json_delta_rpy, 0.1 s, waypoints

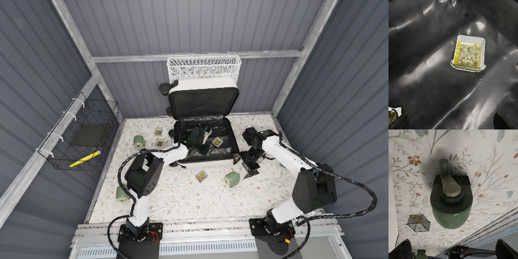R 232 -184 121, -14 33 -93, -91 -41 -1, 86. L 413 -26 88, 52 -47 -71, -61 -79 7, 86. Camera -124 49 873, 65 -1 -76, -4 -100 -2

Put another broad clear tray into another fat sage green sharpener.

{"right": {"position": {"x": -0.6, "y": 0.5, "z": 0.0}, "rotation": {"roll": -0.6, "pitch": 0.0, "yaw": 0.5}}, "left": {"position": {"x": 8.9, "y": -25.0, "z": 10.1}, "rotation": {"roll": -2.0, "pitch": -3.1, "yaw": -1.9}, "grip": 0.93}}
